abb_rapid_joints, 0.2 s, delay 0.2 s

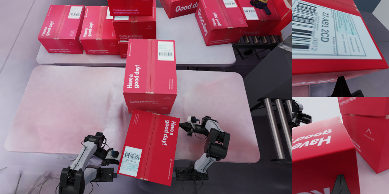R joints -19 109 54 -60 -82 -102, 297 -235 128, 27 95 -13, 93 -29 -23, 0. L joints -10 72 35 -83 55 105, 59 159 137, -42 -76 -50, -90 31 29, 0. Camera -17 0 1248, 42 -1 -91, -1 -100 1
T_ROB_R: MoveAbsJ [-19.4,109.1,54.3,-60.2,-81.8,-102.1], vmax, fine, tool0;
T_ROB_R: g_MoveTo 0.0;
T_ROB_L: MoveAbsJ [-10.1,71.7,35.1,-83.2,55.1,105.1], vmax, fine, tool0;
T_ROB_L: g_MoveTo 0.0;

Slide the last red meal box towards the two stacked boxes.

T_ROB_R: MoveAbsJ [-14.5,111.7,57.1,-64.9,-82.8,-103.7], vmax, fine, tool0;
T_ROB_L: MoveAbsJ [-12.2,70.2,35.1,-84.8,53.2,105.0], vmax, fine, tool0;
